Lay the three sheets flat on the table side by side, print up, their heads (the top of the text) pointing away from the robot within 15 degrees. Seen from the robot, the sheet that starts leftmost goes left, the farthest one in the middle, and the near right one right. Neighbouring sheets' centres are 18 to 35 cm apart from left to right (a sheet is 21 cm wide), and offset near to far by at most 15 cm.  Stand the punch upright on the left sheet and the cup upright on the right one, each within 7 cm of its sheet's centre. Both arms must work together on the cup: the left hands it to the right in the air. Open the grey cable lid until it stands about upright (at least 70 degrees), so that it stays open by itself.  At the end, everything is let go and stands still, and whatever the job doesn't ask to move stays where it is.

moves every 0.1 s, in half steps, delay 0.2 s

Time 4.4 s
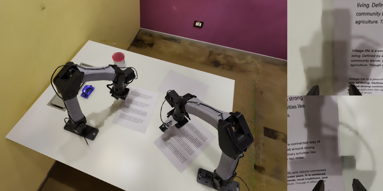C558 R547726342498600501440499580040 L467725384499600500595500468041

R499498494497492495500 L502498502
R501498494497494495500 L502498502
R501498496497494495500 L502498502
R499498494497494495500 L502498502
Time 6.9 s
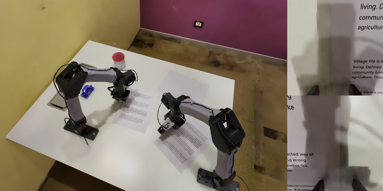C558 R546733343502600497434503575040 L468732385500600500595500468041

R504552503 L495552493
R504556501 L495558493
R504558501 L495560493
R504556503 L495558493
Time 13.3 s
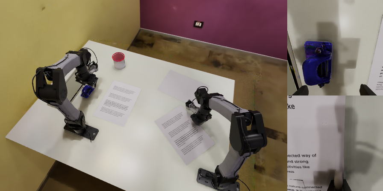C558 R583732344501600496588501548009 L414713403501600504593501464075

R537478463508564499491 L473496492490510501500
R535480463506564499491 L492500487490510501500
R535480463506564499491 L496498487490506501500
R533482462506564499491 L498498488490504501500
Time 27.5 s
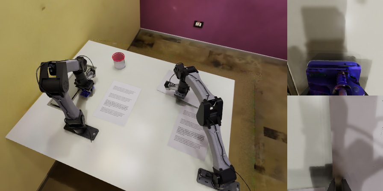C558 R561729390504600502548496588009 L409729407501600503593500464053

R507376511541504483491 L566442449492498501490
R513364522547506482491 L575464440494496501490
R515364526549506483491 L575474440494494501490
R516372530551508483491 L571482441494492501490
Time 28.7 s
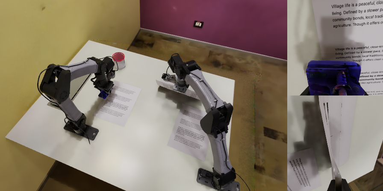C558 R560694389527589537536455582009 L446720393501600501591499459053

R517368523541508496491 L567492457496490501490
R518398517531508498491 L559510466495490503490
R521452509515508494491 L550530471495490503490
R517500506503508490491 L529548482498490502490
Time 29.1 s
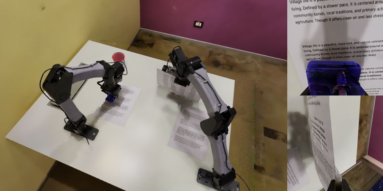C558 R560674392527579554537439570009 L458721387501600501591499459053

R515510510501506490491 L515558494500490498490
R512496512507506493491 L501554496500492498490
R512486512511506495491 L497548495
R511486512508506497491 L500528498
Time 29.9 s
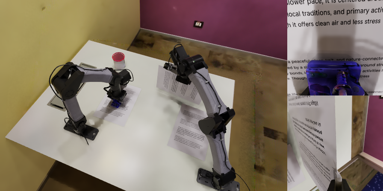C558 R562675392532578553535438570009 L462732386501600501592499462056

R500492502 L489506488
R500482498505502505491 L489506488
R502474498507500505491 L491504491
R503474496505500505491 L495474493
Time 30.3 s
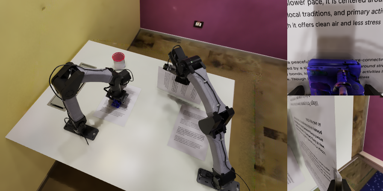C558 R562677393533578552535438570009 L462732385501600501593499463080

R501478496505500505491 L495446493
R499490496 L495418493
L496394497
R498508500 L483390510
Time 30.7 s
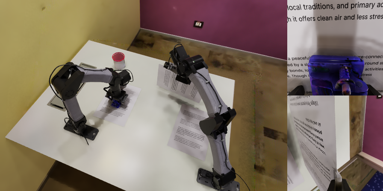C558 R562673392532577555536436568009 L461730384499600499593501463080

R498514500 L460400511
R498514500 L433432515499500504500
R498510500 L416454525499502506500
R498504502 L411470528501504506500
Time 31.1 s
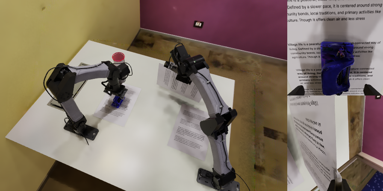C558 R562673392532577555536436568009 L460719386501600501593499464080

L413478530503508506500
R496502501 L412484526503510506500
R496502501 L410488524501512508500
L410490524501512508505
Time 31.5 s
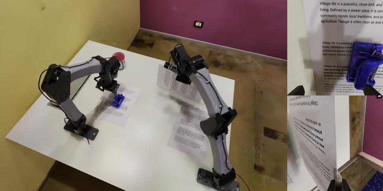C558 R562674392532577555536437568009 L448716392499600501595501468080

L412490526501512506505
L412492526501512506500
L414492526503512506500
R500508500 L415492529503512506500
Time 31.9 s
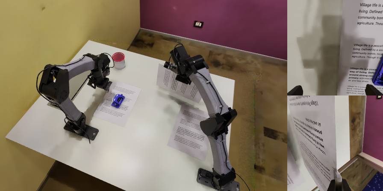C558 R561673392531577555537436568009 L433717398495600500595504469084

R500510500 L417494531505512505500
R500512500 L416496537505512505500
R500510500 L418498541505512505500
R500512498 L419500543505512507500
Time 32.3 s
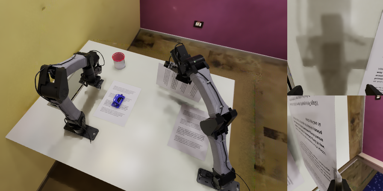C558 R561672392531577556537436567009 L419717402493600501595507470084

R502512498 L420498550505512507500
R502510498 L420494556507512505505
R502510498 L419490563511512506505
R500510498 L417494561511512506500
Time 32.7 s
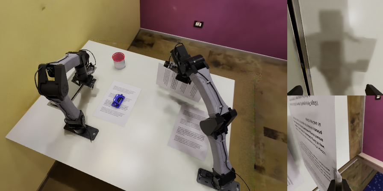C558 R561673393531577556537436567009 L407719405491600499595508470086

R500508498 L417500559509512507500
R500506498 L441496546509510505500
R500506498 L447502545509510505500
R500504500 L452504542510510503500
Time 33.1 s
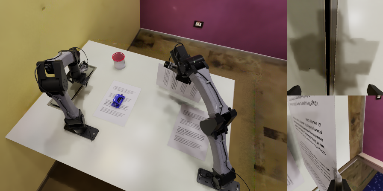C558 R561673392531577555537436568009 L396720410489599500595510470089

L448508543508508503500
L456502538508508503500
R500496500 L465500537508508503500
R500494500 L469498534510508503500
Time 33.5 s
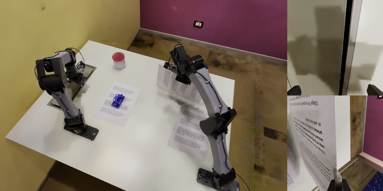C558 R561674392532578554536437569009 L390724412489599500594511469089

R500494500 L467502534508506503500
R500494500 L468502530508504503500
R500494500 L472502530508504503500
R500494500 L472500530508506503500
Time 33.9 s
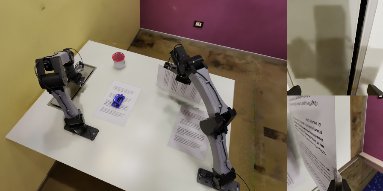C558 R561675392532578554536437569009 L387726414489599501594511468089

R500494500 L472500530508506503500
R500494500 L472500528506504503500
R502494500 L476496527506504503500
R502494500 L480490526508504503500
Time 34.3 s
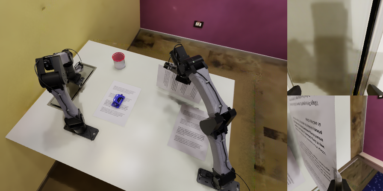C558 R561675392532578554536437569009 L385728415488599501594511467089

R500494500 L481488524508504503500
R500496500 L483488522508504503500
R500496500 L483488522506504501500
R500496500 L485488518506504501500
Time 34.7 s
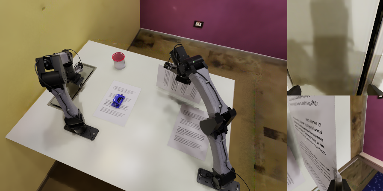C558 R561675392532578554536437569009 L384728416488599502594512467089

R500496500 L492494513
R500496500
R500496500
R500496500
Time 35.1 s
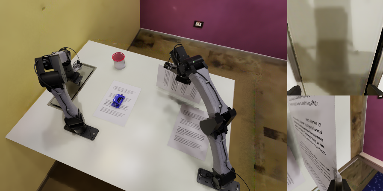C558 R561675392532578554536437569009 L382727418487599504593513466089

R500496500
R500496500
R500496500
hold
R500496500
R500496500
R500494500
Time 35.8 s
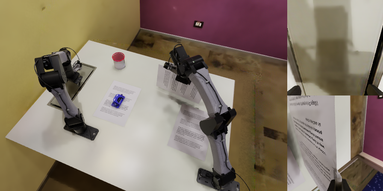C558 R561675392532578554536437569009 L382727418487599504593513465089

R500494500
R502494500
R500494500
R500494500
R500496500
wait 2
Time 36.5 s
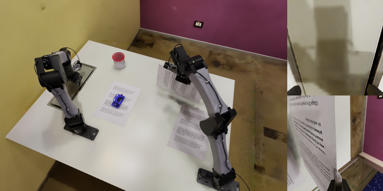C558 R561675392532578554536437569009 L382727418487599504593513465089

hold
L504508499
R500496500 L506520497
L511532493
L514542488
L512540484
L512530486
L503518492500498502500
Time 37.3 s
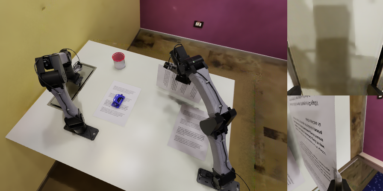C558 R561674392531578555537437568009 L383730418487599505593513465089

L499514496499498504500
L494510497501498506500
L490506499501498508500
L486504500503498510500
L482500501504498513500
L477496505504498515500
L473494506506498517500
L477494505505498519500
L483494504507498523500
L488496502509498525500
L488498498511498526500
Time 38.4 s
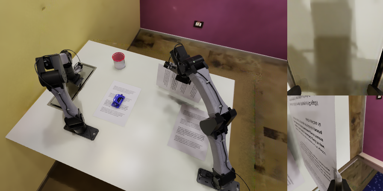C558 R561674393531577555537437568009 L383730418486599504592514465089

L488500498509496521500
L488500498508494515500
L488500498504494513500
L488500496505492511500
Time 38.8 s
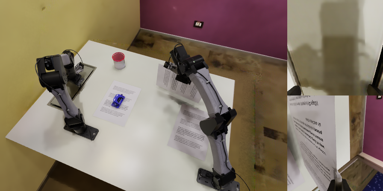C558 R561674392531578555537437568009 L383730418480598507591521463089

L500500500500500500500
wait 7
L504490499500500498500
L506480497499498494500
L513488492496496487500
L518502486494494483500
L521522481492494483500
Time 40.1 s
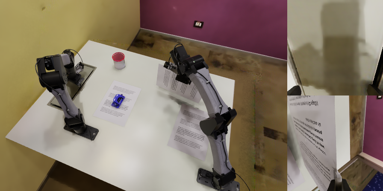C558 R561674392531578555537437568009 L383728419480598508591522464089

L517536478492494487500
L511532477491494489500
L509526479493494491500
L500520482497494495500
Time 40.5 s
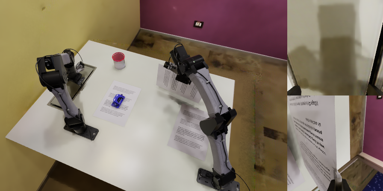C558 R561674392531578555537437568009 L384731419484599506591517463089

L494520485498494498500
L490522486498494500500
L486522488498496502500
L483522490497496504500
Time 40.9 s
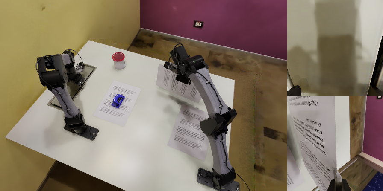C558 R561674392531578555537437568009 L384731419484599507592517464089

L479520491499496506500
L475516492501496510500
L469516494500496512500
L473518492502496514500
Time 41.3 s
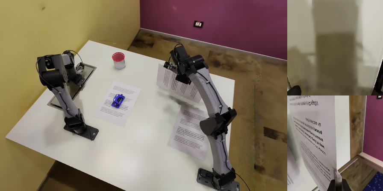C558 R561674392531578555537437568009 L384733420485599507592517464089

L477518491504496517500
L481520489503496519500
L487514490503498519500
L489512490504496517500
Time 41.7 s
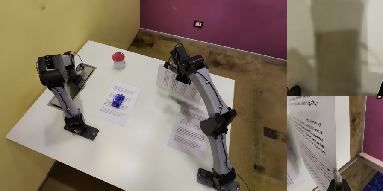C558 R561674392531578555537437568009 L383735419482598507591519464090

L487510490502496514500
L487508490500498514500
L487506490500498512500
L500500500500500500500
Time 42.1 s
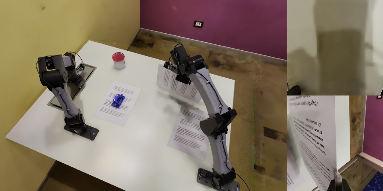C558 R561674392531578555537437568009 L383735419480598508592522466090

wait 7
R494502483492486501491 L496488497501500506500
R489504464484472502491 L493476495502500512500
R485502449477458505491 L489464494503498519500
R477482444482452512491 L485452492507498525500
R475470448486448516491 L481432493510498532500
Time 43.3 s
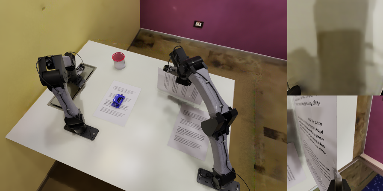C558 R561679388529583548529445578009 L383734419479597508591523466090

R475474448484448516491 L477416493513498536500
R477486450482448516491 L468402496512494532491
R477496446478448513491 L460398497511492526491
R479500436479444509491 L447396503507492519478
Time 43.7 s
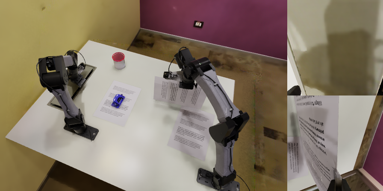C558 R558675381515588546514452587009 L383729419471595511588531464088

R479498431483442508491 L434392509508492517482
R480496423485440504491 L413396518510492517478
R480490425491440505491 L395406526513492520487
R475488430493438505491 L391426527511494522492
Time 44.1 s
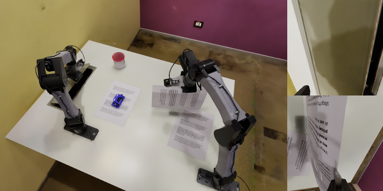C558 R556677371501593537490464593009 L381718420470595510588531464060

R471492431493438505491 L402450523506498517500
R469494433493438505491 L419474519498502512500
R471498429493438505491 L423486518497502510500
R470498425492436503491 L444490508497502508500
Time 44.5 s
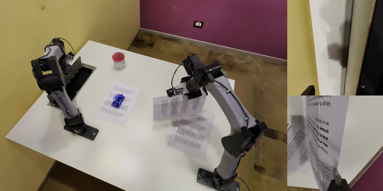C558 R555676362493595531466468588009 L366709425464592515587539470052

R469496421492436501491 L465492501497502506500
R469498419490436499491 L493466495
R474502414486436498491 L509438493
R476506410484436496491 L527424492500502502500
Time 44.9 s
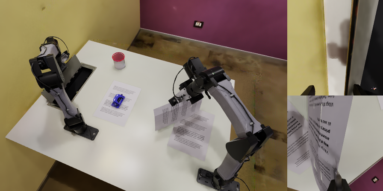C558 R552675356486595528445469578009 L361709426463592514586540469052

R480508408484436496491 L544420488500502500500
R475524420481444491491 L568436491503506494500
R473538436480454487491 L581448495507508491500
R463556459478466485491 L587458500512508486500
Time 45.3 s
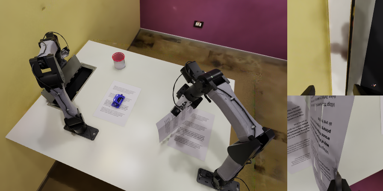C558 R548676348483597520424474560009 L364702429463592516585540467052

R459574476476474483491 L590466506515508482500
R450584493478480483491 L595474511515508480500
R447578505486482488491 L597480511515508478500
R440564512493484493491 L597482511515508476500
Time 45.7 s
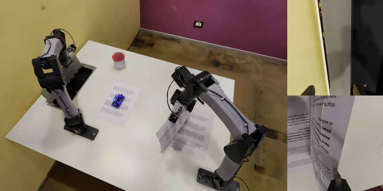C558 R541684344488599508413485547009 L377699432469593522584537462052

R434554521499486496491 L598484509515508476500
R430554527500486498491 L596484509517508476500
R430556527498486498491 L597484513517510476500
R430560525498490498491 L596482519520510474500
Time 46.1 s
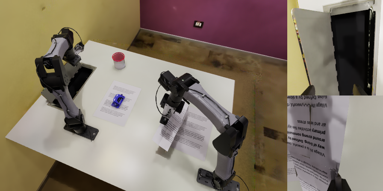C558 R531694347491599504410490542009 L391699436479594527585532457052

R430558525500492500491 L595480525522510475500
R430558523502496502491 L595482525522510475500
R430558523 L596482523522510475500
R428558524501500504491 L595480525520510474500
